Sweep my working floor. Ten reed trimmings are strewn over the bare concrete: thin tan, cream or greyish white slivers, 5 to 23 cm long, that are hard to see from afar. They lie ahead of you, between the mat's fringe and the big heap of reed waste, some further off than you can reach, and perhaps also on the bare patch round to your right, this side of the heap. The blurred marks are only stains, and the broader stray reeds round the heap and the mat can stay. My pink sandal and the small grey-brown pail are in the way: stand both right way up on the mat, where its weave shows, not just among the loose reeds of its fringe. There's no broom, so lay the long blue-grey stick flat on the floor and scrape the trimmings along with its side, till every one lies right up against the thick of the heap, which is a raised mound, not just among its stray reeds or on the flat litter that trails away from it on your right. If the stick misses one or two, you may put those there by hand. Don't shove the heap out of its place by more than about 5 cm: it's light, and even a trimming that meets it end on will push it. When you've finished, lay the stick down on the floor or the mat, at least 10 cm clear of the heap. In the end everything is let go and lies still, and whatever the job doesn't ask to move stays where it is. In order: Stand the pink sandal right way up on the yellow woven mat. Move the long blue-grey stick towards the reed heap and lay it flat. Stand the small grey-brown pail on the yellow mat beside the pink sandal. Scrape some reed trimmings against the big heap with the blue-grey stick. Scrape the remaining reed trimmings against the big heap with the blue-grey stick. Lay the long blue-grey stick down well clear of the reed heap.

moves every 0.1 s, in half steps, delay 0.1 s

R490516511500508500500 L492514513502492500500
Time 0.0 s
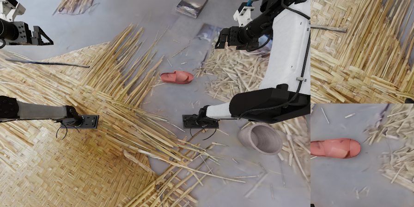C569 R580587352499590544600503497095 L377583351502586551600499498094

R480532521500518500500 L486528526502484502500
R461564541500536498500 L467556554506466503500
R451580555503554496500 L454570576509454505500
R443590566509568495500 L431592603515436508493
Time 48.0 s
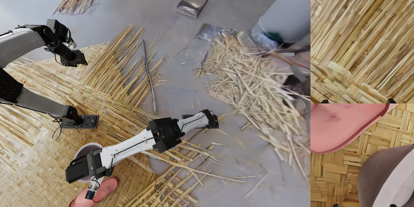C569 R436656221473593473406480526049 L387632363494597524598501520059

R482496513503504507500
R482496513503504507500
R489478517503502507500
R497460520503502507500
R510422526503502507500
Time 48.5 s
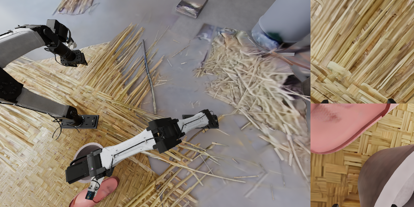C569 R436656221473592474406480526050 L387632363494597524598501520059

R523394534
R531388561502510498500
R535398586501520494500
R530446630496544487500
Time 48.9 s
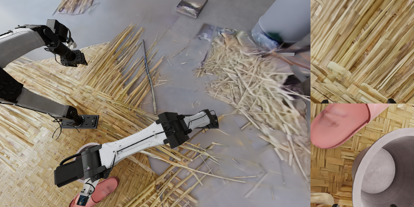C569 R437637224467590473408475529050 L387632363494597524598501520059

R527486662493564483500
R525516676489580480505
R516520672486586486505
R517516661483588491505
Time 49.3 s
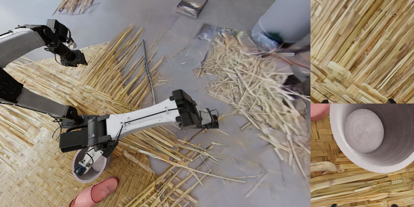C569 R442631249467592480419483557053 L387632363494597524598501520059

R522508655482590497500
R529502650482590499500
R533502649484592501500
R536510647485592504500
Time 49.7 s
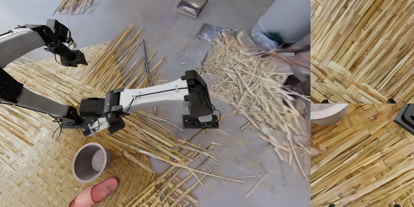C569 R448632275463592488453493588056 L387632363494597524598501520059

R538518648488592502500
R537528652491592505506
R537532654495594505506
R540540656499594506505
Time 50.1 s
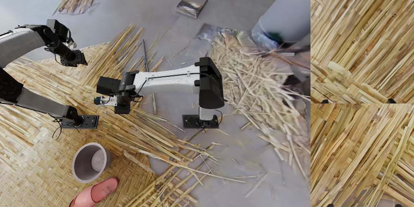C569 R455633298460592499497499600060 L387632363494597524598501520059

R540540656501594508500
R548542657505594509500
R555542656507594507500
R565542654509594507500
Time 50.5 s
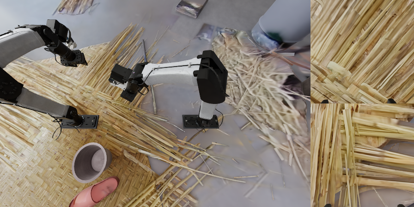C569 R464640324464592519548501588063 L387632363494597524598501520059

R572542651511594508500
R587550645509596505505
R595554640510596502505
R594556624508588499500
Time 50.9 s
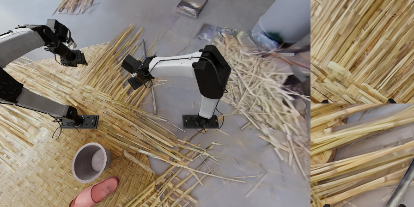C569 R474643344472589534579502561067 L387632363494597524598501520059

R594562608507582497500
R581562577505564495500
R566556557505550495500
R543544533503532492500
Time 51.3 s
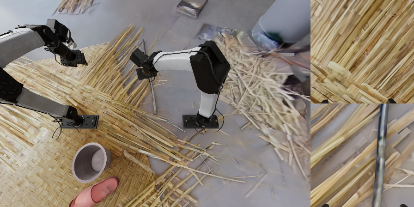C569 R485647360485588545596503527068 L387632363494597524598501520059

R529538519503518492500
R522536512502512490500
R521534509502508490500
R521536509502506488500
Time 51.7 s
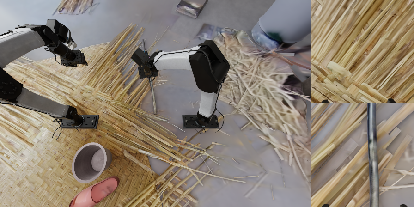C569 R487648362487588546598504519068 L387632363494597524598501520059

R521536509502506488500
R519532507502504490500
R514520504501504494500
R506506503
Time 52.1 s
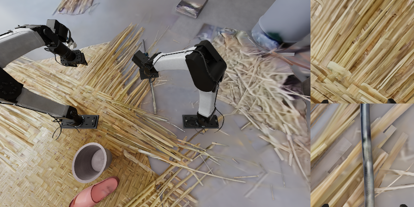C569 R489652362492588547599500517068 L387632363494597524598501520059

R499498504
hold
hold
hold
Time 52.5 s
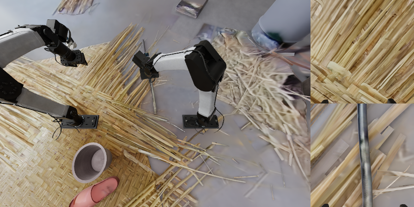C569 R490652363492587548599500516068 L387632363494597524598501520059

hold
R499518508
R499536518
R499560532
R498574540
